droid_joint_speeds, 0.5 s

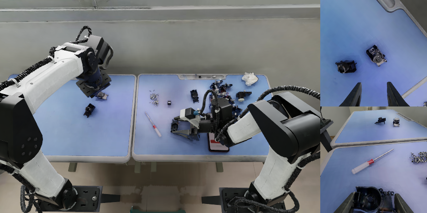R joints 21 113 28 48 -57 -31, 262 -60 16, 11 94 -33, 99 -12 -3, 56. L joints -15 108 85 -60 -13 -59, 376 247 91, 18 18 -97, 70 -71 0, 37. Camera 2 -1 703, 45 1 -89, 1 -100 0

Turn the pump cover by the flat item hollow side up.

[0.00, 0.00, 0.00, -0.02, 0.00, -0.01, 0.48, 0.00, 0.00, 0.00, 0.00, 0.00, 0.00, 0.61]
